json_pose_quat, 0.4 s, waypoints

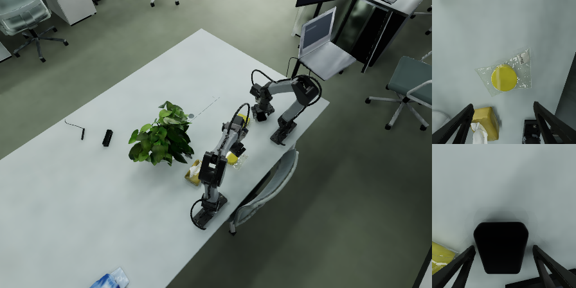R 176 -332 16, -1 1 -100, -54 -84 0, 92. L 113 34 127, 4 -13 -99, -100 0 -4, 92. Camera -266 579 1314, 34 -37 -86, -74 -68 0
{"right": {"position": [0.176, -0.332, 0.016], "rotation": [0.004, -0.959, 0.284, 0.008], "gripper": 0.092}, "left": {"position": [0.113, 0.034, 0.127], "rotation": [0.032, 0.706, -0.705, 0.059], "gripper": 0.092}}

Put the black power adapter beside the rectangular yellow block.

{"right": {"position": [0.173, -0.333, 0.073], "rotation": [0.020, -0.957, 0.283, -0.063], "gripper": 0.093}, "left": {"rotation": [0.032, 0.706, -0.705, 0.060], "gripper": 0.093}}
